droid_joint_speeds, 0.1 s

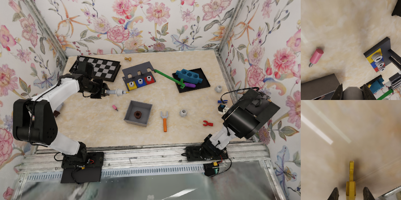R joints -53 87 43 -44 1 -98, 137 -484 20, 0 -2 -100, 70 -72 1, 32. L joints -9 88 59 -37 19 -90, 334 192 115, 33 -38 -86, 90 -14 41, 27. Camera -183 -39 834, 53 0 -85, -5 -100 -3

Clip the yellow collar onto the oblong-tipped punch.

[0.02, 0.02, 0.02, -0.02, 0.02, 0.00, 1.00, 0.00, 0.00, 0.00, 0.00, 0.00, 0.00, 1.00]
